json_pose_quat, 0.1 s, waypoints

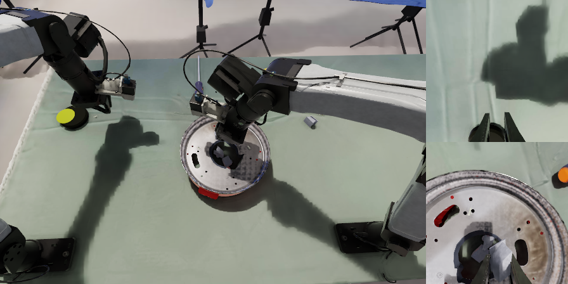R 265 -43 90, 12 31 -94, 92 -38 -1, 21. L 362 275 86, -1 -12 -99, -100 -1 1, 18. Camera -9 12 589, 45 -5 -89, -5 -100 3
{"right": {"position": [0.265, -0.043, 0.090], "rotation": [0.096, -0.820, -0.546, -0.139], "gripper": 0.021}, "left": {"position": [0.362, 0.275, 0.086], "rotation": [0.045, 0.708, -0.704, 0.040], "gripper": 0.018}}

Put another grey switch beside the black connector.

{"right": {"position": [0.277, -0.176, 0.110], "rotation": [0.080, -0.889, -0.418, -0.171], "gripper": 0.000}, "left": {"position": [0.299, 0.145, 0.114], "rotation": [0.044, 0.599, -0.798, 0.041], "gripper": 0.020}}
